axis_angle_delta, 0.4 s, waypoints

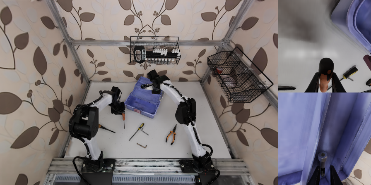R 530 -84 131, 51 -10 -85, 85 -10 52, 17. L 340 180 77, 5 -30 -95, 19 -93 30, 21. Camera -127 45 885, 64 1 -77, 1 -100 -1

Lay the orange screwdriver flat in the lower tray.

right position: -1.7 0.6 5.0; rotation: 0.75 -0.65 -0.08 4.9; gripper: 1.6
left position: -0.2 0.1 -0.2; rotation: 0.72 0.53 -0.44 0.8; gripper: 1.0
